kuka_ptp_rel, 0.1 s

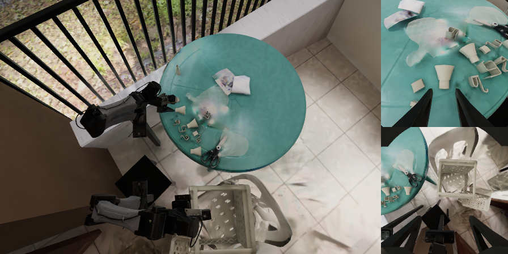R joints -13 77 99 -85 -6 -12, 274 -268 314, 44 3 -90, 3 -100 -2, 92. L joints 38 40 9 -18 33 32, 208 286 58, 76 -8 -65, -10 -99 1, 44. Camera 279 -166 1180, 2 27 -96, 100 -7 0

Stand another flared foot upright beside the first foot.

L: PTP_REL {A1 -0.13, A2 -0.19, A3 -0.07, A4 0.13, A5 -0.10, A6 -0.06}
L: GRIP(42.5)
